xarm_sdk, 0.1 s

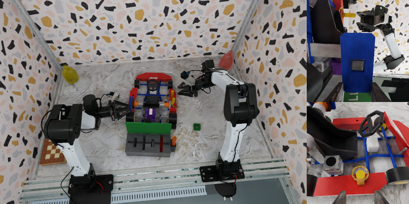R 418 -161 106, 13 83 -54, 99 -17 -1, 38. L 323 118 114, 10 -99 -4, 5 -4 100, 36. Camera -157 17 910, 54 -3 -84, -8 -100 -2
right.set_servo_cartesian([417.7, -160.8, 106.4, -178.5, -57.6, 79.2])
right.set_gripper_position(349)
left.set_servo_cartesian([323.4, 118.2, 114.0, 92.3, 2.5, 5.7])
left.set_gripper_position(331)

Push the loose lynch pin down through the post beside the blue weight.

right.set_servo_cartesian([421.1, -160.0, 103.1, -177.5, -61.0, 80.2])
left.set_servo_cartesian([324.8, 118.3, 114.1, 92.4, 2.3, 6.0])
left.set_gripper_position(229)
